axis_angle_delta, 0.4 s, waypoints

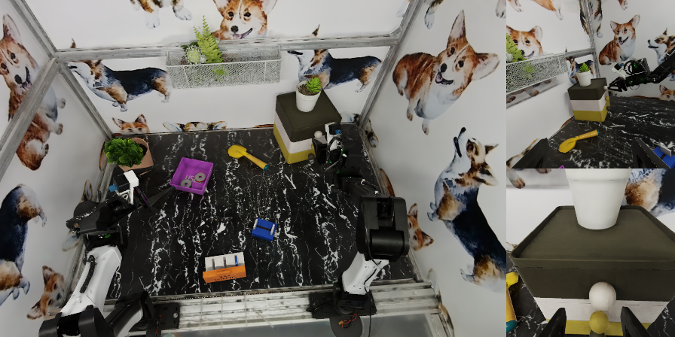R 518 -308 190, 95 25 -21, 26 -97 1, 49. L 295 200 333, 53 -84 15, -82 -55 -17, 76. Camera -110 -26 954, 56 -3 -83, -6 -100 -1

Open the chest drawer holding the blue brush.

right position: -0.9 -0.5 -1.6; rotation: -0.04 0.94 -0.32 4.7; gripper: 5.0
left position: 0.0 0.0 0.0; gripper: 7.6
